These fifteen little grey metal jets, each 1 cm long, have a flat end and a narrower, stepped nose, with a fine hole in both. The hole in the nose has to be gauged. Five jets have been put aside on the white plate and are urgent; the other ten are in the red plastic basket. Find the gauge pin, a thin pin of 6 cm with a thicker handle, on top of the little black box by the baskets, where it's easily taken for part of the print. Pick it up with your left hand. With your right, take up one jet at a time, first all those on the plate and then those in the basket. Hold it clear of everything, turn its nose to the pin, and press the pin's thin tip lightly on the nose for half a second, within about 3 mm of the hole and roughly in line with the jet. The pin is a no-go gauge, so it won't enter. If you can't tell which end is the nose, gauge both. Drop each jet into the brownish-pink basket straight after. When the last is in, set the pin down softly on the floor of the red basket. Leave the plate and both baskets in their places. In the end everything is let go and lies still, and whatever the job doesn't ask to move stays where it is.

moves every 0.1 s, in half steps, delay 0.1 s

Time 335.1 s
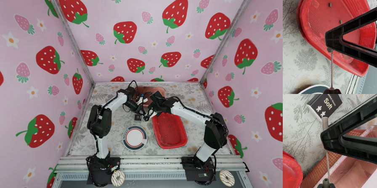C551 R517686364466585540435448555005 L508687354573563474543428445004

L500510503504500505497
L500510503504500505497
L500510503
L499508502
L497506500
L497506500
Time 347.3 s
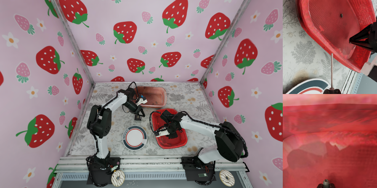C551 R545708325486599499479498598006 L506688351571564471545426450004

R445362612536476525500
R440404628540472523500
R436442637541468521500
R430472632542462517500
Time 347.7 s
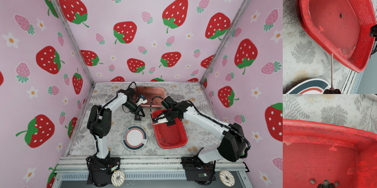C551 R537689343473595516472476593006 L506688351571564471545426450004

R418478634549458518500
R414472613549452515500
R413468595549450512500
R423464562542448507500
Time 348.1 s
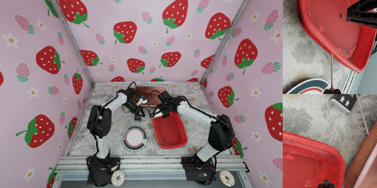C551 R528690359466590525456461581006 L506688351571564471545426450004

R429466534536448502500
R440470512527456501500
R444472500520464503500
R457476500514476505500
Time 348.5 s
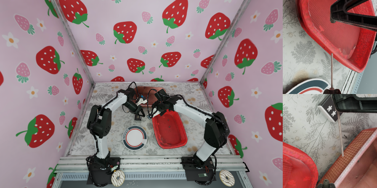C551 R521689363461588529439452564006 L506688351571564471545426450004

R465476503511484506500
R470478510510490507500
R472476511508494509500
R473478512508496509500
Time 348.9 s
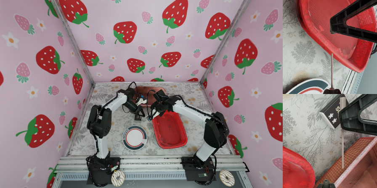C551 R520689362460587528435452558006 L506688351571564471545426450004

R475478513507496508500
R476478512507496508500
R476478512507496508500
R478482509507496508500
R485488506504498505500
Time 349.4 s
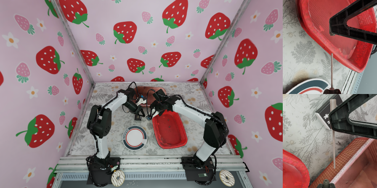C551 R518687363458586529435449556006 L506688351571564471545426450004

R492494504
R496496502
hold
hold
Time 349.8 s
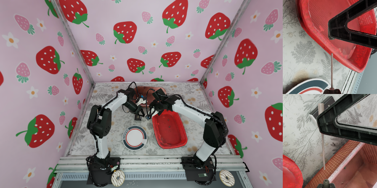C551 R516686363457585530435448555006 L506688352571564471545426450004

hold
L504502505504502501497
L508504509507502500497
L510504510510502500497
L510504513511502498497
L507504510509502502497
L505504506506502502497
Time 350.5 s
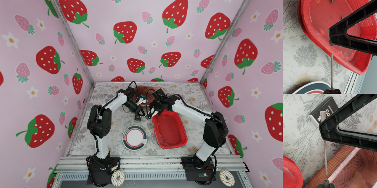C551 R516686363457585530435448555006 L507688353572564473544427447004

L505504504
L505504504
L503504502
L503504502
L503502502
L504502501
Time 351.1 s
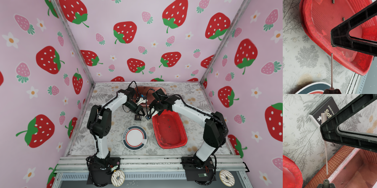C551 R516686363457585530435448555006 L507688353572565474545428447004

L504500501
hold
hold
hold
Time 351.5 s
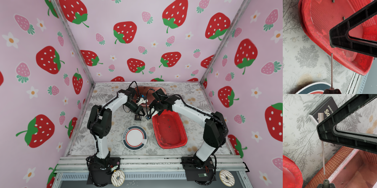C551 R516686363457585530435448555006 L507688353571565473545429446004

hold
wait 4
L503502502501500498497
L505502506504500498497
L508504509507502498497
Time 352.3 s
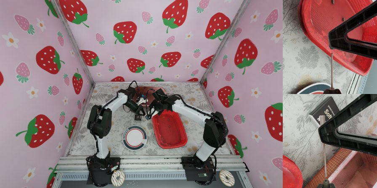C551 R516686363457585530435448555006 L508688354571565474545429445004

L510504510508502499497
L508504506507502500497
L505504506
L505504506
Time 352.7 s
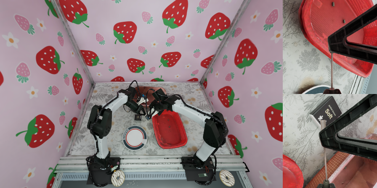C551 R517686363457585530435448556006 L508688354571566475544431443004

L504502505
L504502505
L504502505
L504502505
L504502505
L504502505
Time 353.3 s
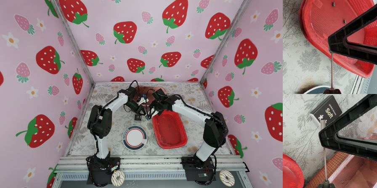C551 R517686363457585530435448556006 L509688354571566475544431442004

L502502504
L502502504
L502502504
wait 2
R502500504 L492500497493498500497
R507500508 L483498489484496501497
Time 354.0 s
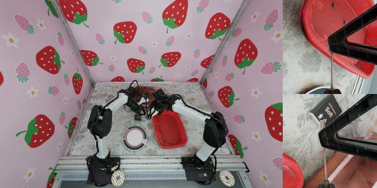C551 R517686364458585530435448556006 L509688355571566476544432442004

R523500525 L479496484482494501497
R539500545 L479496479477494500497
R562504580506504495500 L479496479477494500497
R585510607511510488500 L480496477477496500497
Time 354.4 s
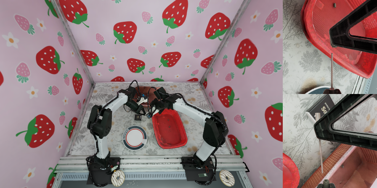C551 R518685367454584530437446555006 L508688355571566476545432442004

R587516624513514482500 L485496474477498500497
R580516629516516479500 L489496472478498499497
R563516616516514479500 L492494474480498500497
R557516601513514480500 L493494472481498498497
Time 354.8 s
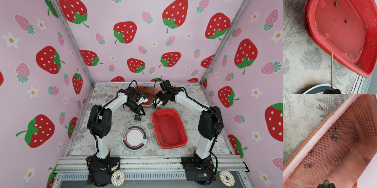C551 R528685386458582538440443556006 L507688355571566476545431443004

R549516575509510482500 L493494472480498500497
R544514558506510482500 L492494474480498500497
R540514533502508484516 L492494474480498500497
R535516517501506486516 L492494474481498498497
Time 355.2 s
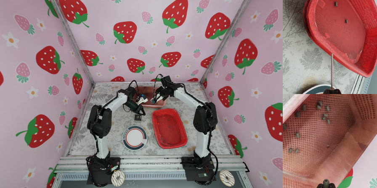C551 R530685398461581543440442555008 L507688355571566476545431443004

R534518508501506486511 L492494474481498498497
R535518507500506487500 L493496477483498499497
R535518507498506486500 L492498481486498502497
R535518507500506487500 L492500487489498502497
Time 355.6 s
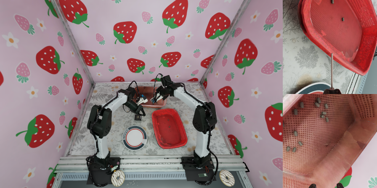C551 R531685399462581544440442555021 L507688353571564473544428446004

R531516506498506489500 L493500492493498502497
R520514503499504492500 L497502498
R508512499498502493500
R502512497
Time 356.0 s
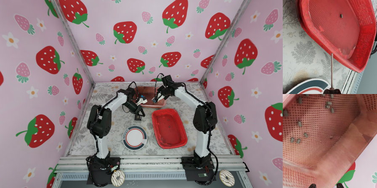C551 R535686400467583545438445556021 L506687352571564471545426450004

R500510497
R497504498
R497500498
R497500498
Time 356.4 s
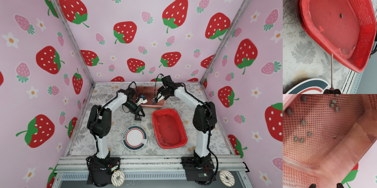C551 R535687400468584545438446557021 L506687352571564471546426450004

R499498494
R500494490
R512486464499502502500
R523478440496502502500
R540464405491504498500
R546442387488506496500
R555448368478506489500
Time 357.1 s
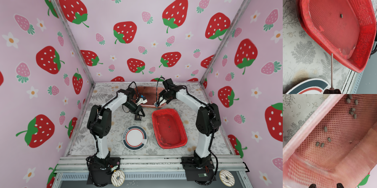C551 R540689390471588539436452561021 L506687352571564471546426450004

R560472355467506480500
R560514352458506473500
R560544352451506468500
R552570379453508469500
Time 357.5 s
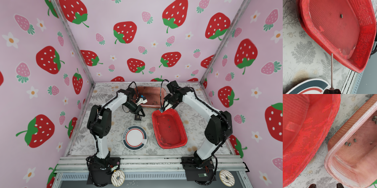C551 R548686371480594527434467567021 L507687352571564471546426450004

R545582404457510470500
R530578437465510476500
R517576461473508479500
R510560477481506485500
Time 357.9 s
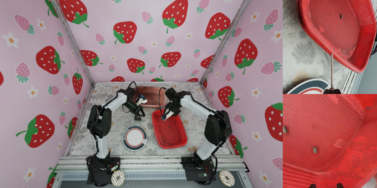C551 R553697359493599508433489573021 L507687352571564471545426450004

R506542482489504492500
R502518487495504496500
R501508488
R501506488
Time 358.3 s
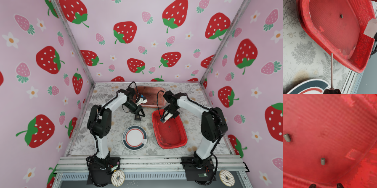C551 R554704358497600503434496575021 L507687352571564471545426450004

R501504488
R502504487
R501502488
R503502490
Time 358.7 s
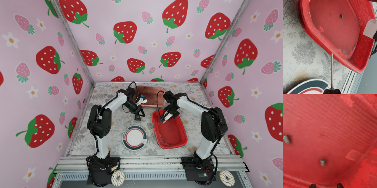C551 R554704357497600503434496575021 L507688352571564471546426450004

R503500492
R503500492
R502500494
R502500497
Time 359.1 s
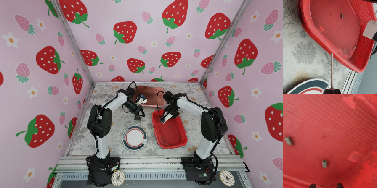C551 R554704357498600502435497576021 L506688352571564471546427450004

R501498498
hold
hold
hold
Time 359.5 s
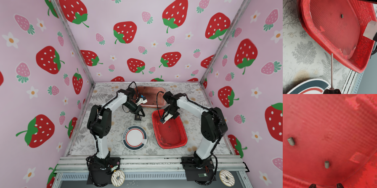C551 R554704356498600501435498576021 L506688352571564471546427450004

hold
R497518500502496501500
R494536501503492502500
R494548501503490502500
R488548509506490502500
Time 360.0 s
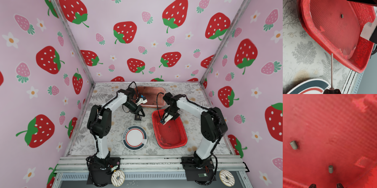C551 R555707355499600500434499575021 L506688352571564471546427450004

R486536515508492503500
R488530516506494505500
R491520516505496504500
R492514514505496504500
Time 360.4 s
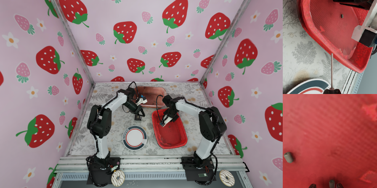C551 R554712354499600501432498574021 L506688352571564471546427450004

R494510511
R496508509
R495508506
R497508508
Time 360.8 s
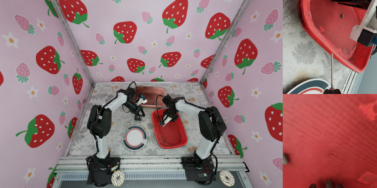C551 R554713355498600502432497573021 L506688352571564471546427450004

R496508505
R498506503
hold
hold
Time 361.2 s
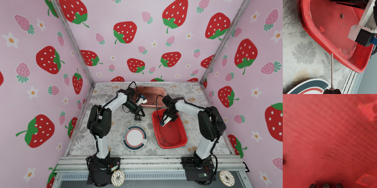C551 R554714356498600503431496572021 L506688352571564471546427450004

hold
R501504498
R501508498496500499500
R500508497
R500506497
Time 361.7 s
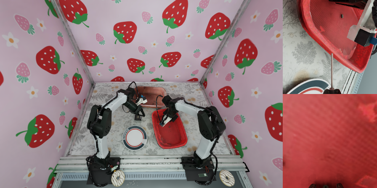C551 R554714356498600502431497572021 L506688352571564471546427450004

R498498499
R500496500
R500496500500500500484
R500498500500502500484
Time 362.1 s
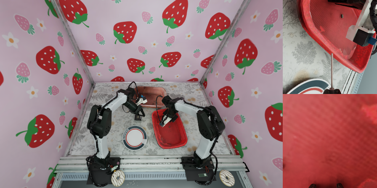C551 R554715355498600502431498572017 L506688352571564471546427450004

R496498502502502501493
R498498503
hold
hold
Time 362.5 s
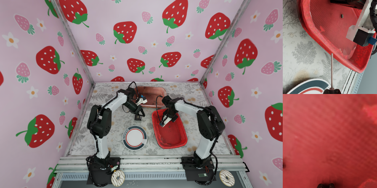C551 R554715355498600502431498572006 L506688352571564471546427450004

R499498502500500500506
hold
R499478502500504500500
R499458502
R492410507505530504500
R487370508510554507500
R474346511514588515500
R466340509516614522500
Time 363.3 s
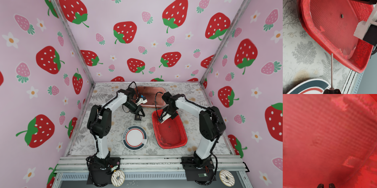C551 R552704359496600505443493582006 L506688352571564471546427450004

R458374506510630530500
R456408505506636535500
R452446506501640541500
R445464513504642548500
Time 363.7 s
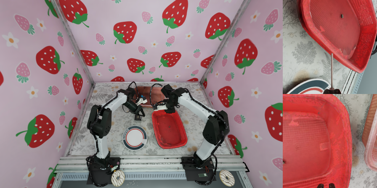C551 R544687362490598516499484599006 L506688352571564471546427450004

R437468523506642555500
R433468529508642562500
R430472532505640566500
R428472536503638572500
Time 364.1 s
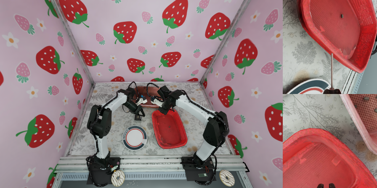C551 R536687362483596523563493577005 L506688352571564471546427450004

R426474534498636576500
R427474533495636579500
R432472526488634579500
R437472523482634579500
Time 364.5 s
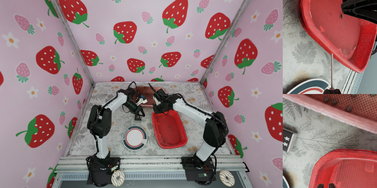C551 R527689364475592530596519523005 L506688352571564471546427450004

R448468518479628574500
R456470515475620569500
R464468511482592554500
R471472508490564540500
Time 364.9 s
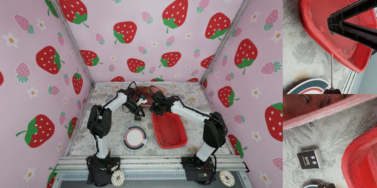C551 R520690364469589534582543462005 L506688352571564471546427450004

R480474507499538524500
R483474509505522516500
R489476512509512512500
R490476513511506508500
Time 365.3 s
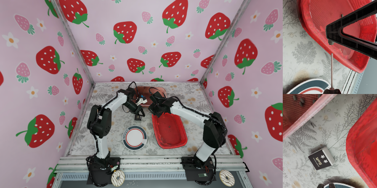C551 R518689363467588534568547443005 L506688352571564471546427450004

R492476514512504507500
R492476514514502505500
R493478512512502504500
R496480509509502504500
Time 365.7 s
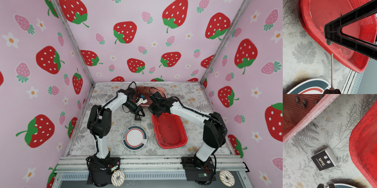C551 R518689364466587536566549443005 L506688352571564471546427450004

R499482504508500503500
R500488503
R500494500
hold
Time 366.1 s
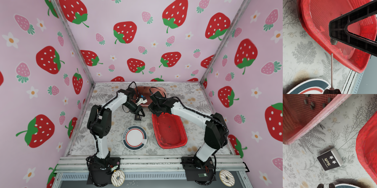C551 R517686365465585540564552444005 L506688352571564471546427450004

hold
R500504497
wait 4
L503500500501502498497
L507498500502502497497
L507498500504502498497
L508500503505502496497
L505500504
